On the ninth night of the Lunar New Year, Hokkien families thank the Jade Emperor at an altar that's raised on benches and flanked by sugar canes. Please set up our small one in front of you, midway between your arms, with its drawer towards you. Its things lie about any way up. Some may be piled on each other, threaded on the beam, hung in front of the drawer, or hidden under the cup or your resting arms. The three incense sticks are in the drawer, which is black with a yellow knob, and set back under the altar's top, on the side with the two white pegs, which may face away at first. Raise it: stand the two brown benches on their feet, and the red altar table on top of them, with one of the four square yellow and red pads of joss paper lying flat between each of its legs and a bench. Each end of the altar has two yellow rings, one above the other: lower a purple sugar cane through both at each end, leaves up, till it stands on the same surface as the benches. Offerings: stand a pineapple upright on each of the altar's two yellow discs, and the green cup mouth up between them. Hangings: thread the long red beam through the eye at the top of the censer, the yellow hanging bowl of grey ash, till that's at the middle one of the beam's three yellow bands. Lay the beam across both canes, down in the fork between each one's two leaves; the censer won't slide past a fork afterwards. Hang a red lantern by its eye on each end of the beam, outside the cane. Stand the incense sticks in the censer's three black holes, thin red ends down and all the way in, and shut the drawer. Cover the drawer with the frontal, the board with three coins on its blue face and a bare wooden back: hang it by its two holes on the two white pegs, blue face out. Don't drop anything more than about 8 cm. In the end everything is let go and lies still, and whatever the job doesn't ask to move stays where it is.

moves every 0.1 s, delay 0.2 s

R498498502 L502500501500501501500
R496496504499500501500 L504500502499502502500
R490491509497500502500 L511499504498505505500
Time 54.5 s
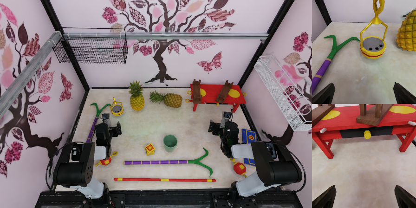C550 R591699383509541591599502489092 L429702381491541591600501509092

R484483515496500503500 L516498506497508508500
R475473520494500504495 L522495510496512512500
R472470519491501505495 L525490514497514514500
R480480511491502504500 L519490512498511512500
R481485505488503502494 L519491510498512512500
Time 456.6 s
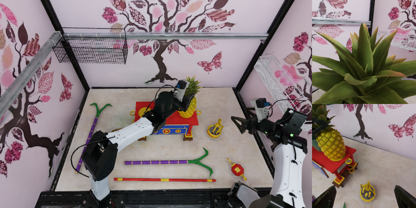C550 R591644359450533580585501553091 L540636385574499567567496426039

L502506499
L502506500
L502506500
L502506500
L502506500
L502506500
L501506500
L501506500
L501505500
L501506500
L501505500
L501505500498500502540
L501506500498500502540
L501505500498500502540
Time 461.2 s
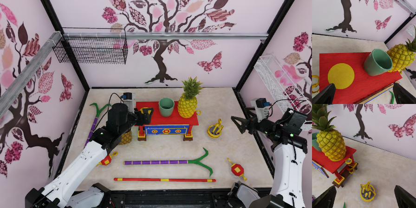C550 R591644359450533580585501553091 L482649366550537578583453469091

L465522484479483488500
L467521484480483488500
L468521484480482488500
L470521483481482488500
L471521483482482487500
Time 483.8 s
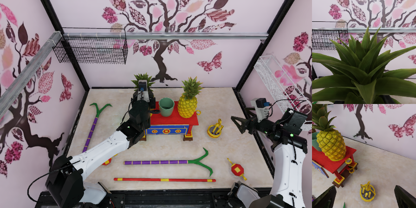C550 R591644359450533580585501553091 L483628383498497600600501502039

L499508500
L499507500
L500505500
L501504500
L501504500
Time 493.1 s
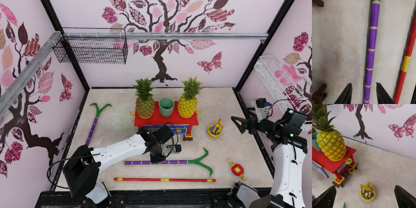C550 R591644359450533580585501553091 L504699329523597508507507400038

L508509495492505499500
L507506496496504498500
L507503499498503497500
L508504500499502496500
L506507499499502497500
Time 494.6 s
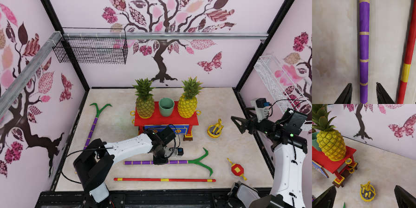C550 R591644359450533580585501553091 L508707328524597500502499400038

L500501498
L500501498
L500501498
L500501498
L500501498
L500500498
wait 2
L501503498
L502507499
L504513499
L505516500
L506514501
L506511502
L507508503
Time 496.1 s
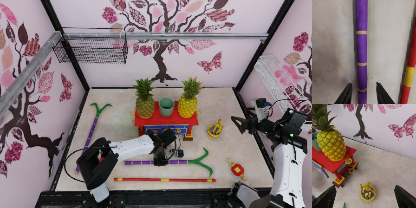C550 R591644359450533580585501553091 L508712327522597498501498400038

L506508502
L506508502
L504507501
L504506501
L504506501
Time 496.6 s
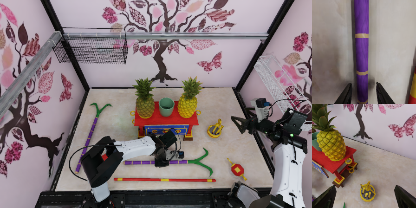C550 R591644359450533580585501553091 L510716327523597498501498400038

L504504501
L503502501
L502500501
hold
hold
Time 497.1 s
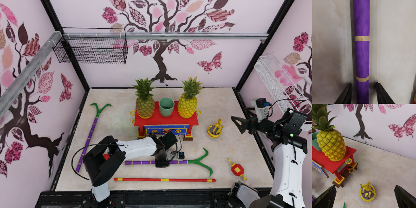C550 R591644359450533580585501553091 L511718327524597499501498400038

L501500501500499499462
L501500501500499499462
L500500500500499500484
L500500500500499500484
L500500500500499500484
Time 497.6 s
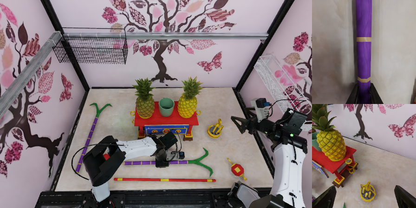C550 R591644359450533580585501553091 L511718328524597499502498400017

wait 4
R496498498 L500495500
R493496497501499501500 L500491500
R484489492503497504494 L500480500
R475484489504495507494 L500469500
R464477483506492510480 L500458501500500497490
R458471480507489513482 L501450503500500492490
R458470478506488514474 L499447503499500487490
R461471479505488513482 L498447503498500483490
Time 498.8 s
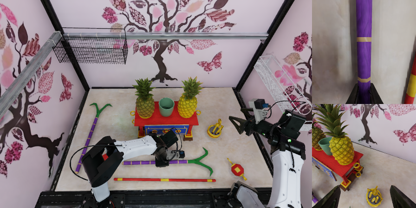C550 R581638354443525578581503558069 L510711327524597498503497400017

R470477484504490511491 L498454503498501484490
R472479483503489511487 L498455502499502482490
R472479481503488511487 L498456499499504480490
R474480482503489509493 L497459499499504481490
R474480480502488509500 L495457500500504478490
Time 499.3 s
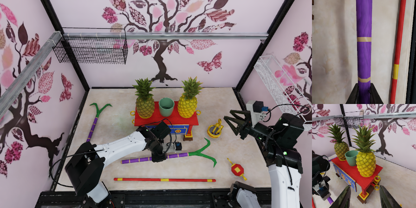C550 R567628345429511570571508570040 L509697328541591496506493400017

R474479478502487509500 L495455500501504476490
R477481479502488508500 L494451502503504473490
R480483481502489507500 L497447504506505470490
R487487487501492505500 L501446506509507469490
R491492491500495504500 L503447506511508470490
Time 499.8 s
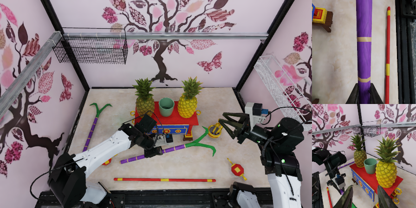C550 R557620336418502557557511581039 L504684330562578497507490401017

R495495496500497503500 L508447507513509470490
R497497497 L511445507515510470490
L519444508514510471490
L525442509512509472490
L523448507510507476490
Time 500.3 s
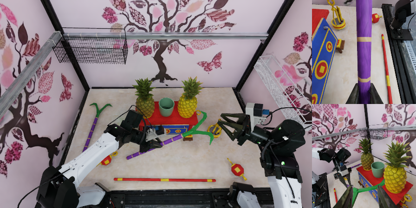C550 R555618334415499553553513584039 L505670334583556499501497400017

L527449508508506479490
L531450509506505480490
L533451509505505482490
L535446510505504481490
L536442511506503481490
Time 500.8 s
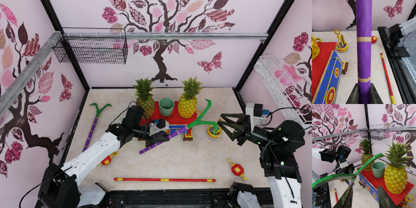C550 R555618334415498553552513584039 L515660336592538496496499400017

L534445510506502482490
L535445511505501482490
L536446512505500482490
L534447513505499483490
L530449512505498483490
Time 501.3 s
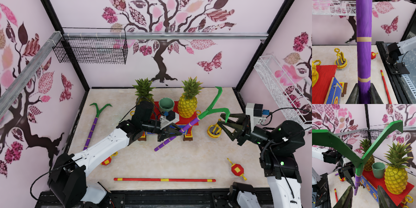C550 R555618334415498553552513584039 L528651339596525493494496400017

L525451510506497484490
L521454509506497485490
L518456508507497486490
L511461507507497488490
L509463507508497489490
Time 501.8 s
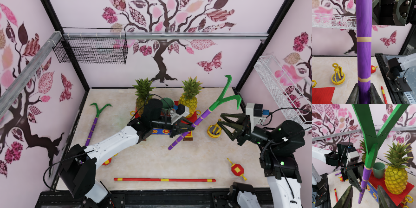C550 R555618334415498553552513584039 L540643340599513492493492401017

L508465506508498489490
L509466506508498490490
L508467505508498490490
L508466505508498490490
L507466505508498490490
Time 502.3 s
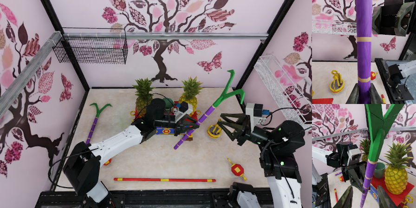C550 R555618334415498553552513584039 L543640341599509492493492401017

L504468504508498491490
L501471502508499492490
L500472502508499492490
L500473502508498493490
L500474502508498493490
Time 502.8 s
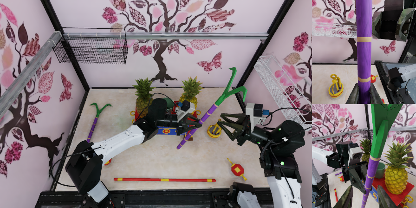C550 R555618334415498553552513584039 L545638341599506492492491401017

L500474502508498493490
L499474503508498493490
L499474503508498493490
L499475503508498493490
L499475503508498494490
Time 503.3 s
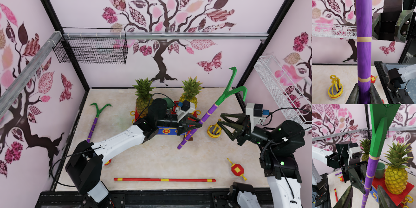C550 R555618334415498553552513584039 L545638340600505492492491401017

L499475503508498494490
L499476503508498494490
L499476503508498494490
L499476503508498494490
L499476503508498494490
L499476503508498494490
L499477503507498494490
L499481502506499495490
L498488501505499497490
L498492501503499498490
L498494501503499498490
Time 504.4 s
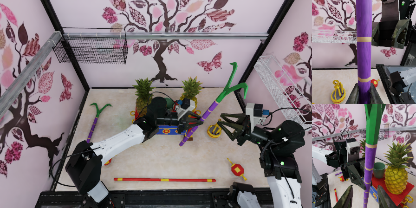C550 R555618334415498553552513584039 L545633341600502493493496400017

L498494501
L498494501
L498495500
L498496500
L498496501
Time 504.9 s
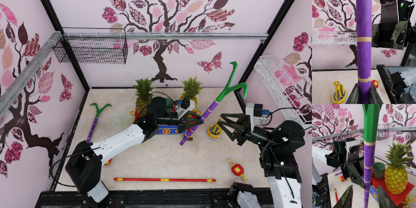C550 R555618334415498553552513584039 L545632341600501493493497400017

L498496501
L498496501
L498496500
L498496500
L499496500
L499496500
L499496500
L498496500
R499500501500502500500 L498496500
R499501501499503500500 L498497500
R498501502498507500500 L499497500
R498501504497511500500 L499497499
R498500506496515499500 L499497499
R499499508496519499500 L498497500
R502496510497520499500 L498497500
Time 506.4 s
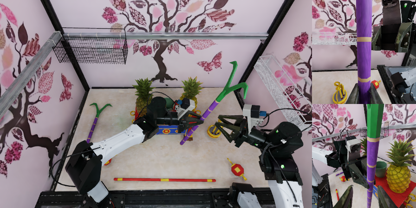C550 R552619333417500555555517582039 L545632341600500493493498400017

R505496511497521499500 L498497500
R507495514498520499500 L499497499
R506494515499518500500 L499497499
R503493518501514501500 L499497499
R501492521501511501500 L499497499
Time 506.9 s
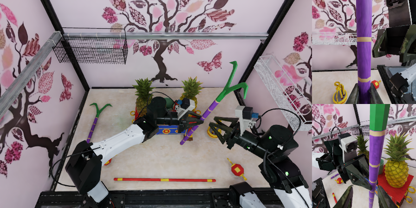C550 R548621334425505566566520572039 L545632341600500493493498400017

R500491520502508501500 L499497499
R498488518503506502500 L499497499
R497483513505504503500 L499497500
R497480510507503504500 L499497499
R497480510507503504500 L499497499
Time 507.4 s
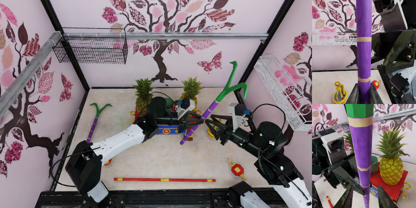C550 R547624339430510571571521567039 L545632341600500493493498400017

R498480509507503504500 L499497499
R497482509506503503500 L499497499
R497483509505502503500 L499497499
R498483508505502503500 L499498499
R500481506506502504500 L499498500
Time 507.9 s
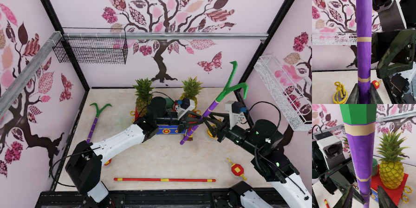C550 R545624342431510572572521566039 L545632341600500494494498400017

R501480503506502504500
R501479502506502504500
R501481501506501504500
R501481502506501504500
R501481502506501504500
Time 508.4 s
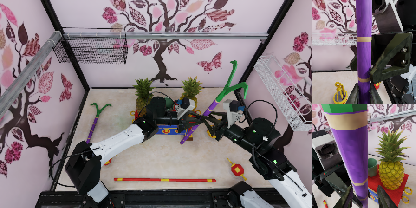C550 R544624343431510572572521566039 L545632341600500494494499400017

R501481501505501503500
R501482501505501503500
R502482501505501503500
R502483501505501503500
R501482501505501503500
R501483501505501503500
R501483501505501503500
R501483501505501503500
R501483501505501503500
R502483501505501503500
R501483501505501503500
R501486501504501503500
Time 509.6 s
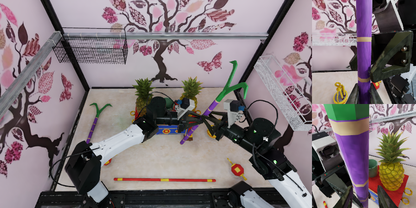C550 R544623343431508572572520566039 L545632341600500494494499400017

R501490502503501502500
R501492501
R501493501
R501493501
R501493501
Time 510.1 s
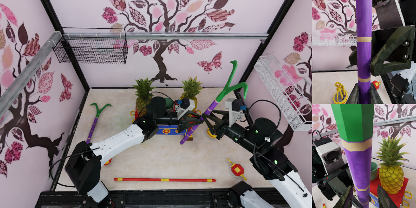C550 R544621343432506573572520566039 L545631341600500494494499400017

R501493501
R501493501
R501493501
R501493501
R501493501
R501494501
R501495501
R501497501
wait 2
R501500501499501500462
